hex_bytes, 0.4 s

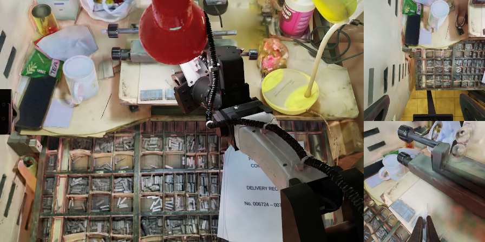R -10 639 472, -56 47 68, 77 0 64, 5. L -324 515 304, -1 89 45, 100 0 1, 94. Camera 824, 0 87 49, 100 0 0

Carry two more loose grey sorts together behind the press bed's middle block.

6DF85E9558007D1832FFF800800800800800800000
